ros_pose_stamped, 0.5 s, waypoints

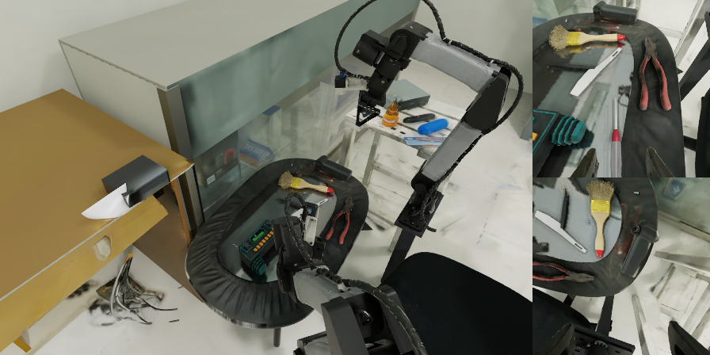R 247 -284 271, 26 12 -96, 40 -92 0, 72. L 185 68 106, 25 -83 -50, -96 -29 1, 38. Camera -56 551 795, 46 -58 -67, -79 -61 0
right_pose: {position: {x: 0.2472, y: -0.2844, z: 0.2710}, orientation: {x: -0.969, y: -0.200, z: -0.141, w: 0.031}}
right_gripper: {position: 0.0722}
left_pose: {position: {x: 0.1850, y: 0.0683, z: 0.1059}, orientation: {x: 0.696, y: -0.515, z: 0.399, w: 0.302}}
left_gripper: {position: 0.0380}

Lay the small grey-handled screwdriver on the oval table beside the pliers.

right_pose: {position: {x: 0.2472, y: -0.2843, z: 0.2710}, orientation: {x: -0.969, y: -0.200, z: -0.141, w: 0.030}}
left_pose: {position: {x: 0.1896, y: 0.0684, z: 0.1117}, orientation: {x: 0.698, y: -0.511, z: 0.401, w: 0.300}}
left_gripper: {position: 0.0376}
